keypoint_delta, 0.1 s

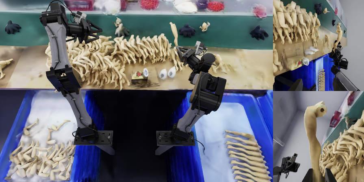R 241 645 609, -64 -6 77, 15 97 20, 20. L -190 542 611, 81 46 36, 49 -87 1, 46. Camera 884, 0 89 46, 100 -1 0

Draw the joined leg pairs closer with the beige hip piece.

R435495512456515450454473453 L505503518510452485543456482
